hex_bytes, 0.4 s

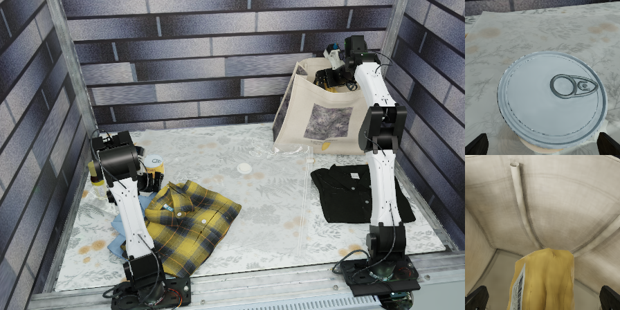R 344 622 1163, -25 65 72, 94 1 33, 94. L -293 847 912, 23 45 86, 97 -4 -23, 94. Camera 874, 0 64 77, 100 0 0

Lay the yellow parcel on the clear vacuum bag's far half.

6BD7F78D67FB6DF8040007887DE9268148117FF000
